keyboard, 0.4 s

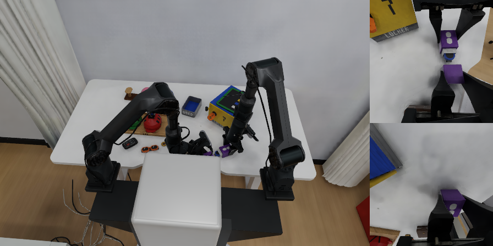R 200 961 699, -15 99 -7, 37 -1 -93, 42. L 100 962 657, 64 73 24, 35 0 -94, 40. Camera 983, 0 74 67, 100 0 0

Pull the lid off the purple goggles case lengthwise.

R> x42 L> a1 x40
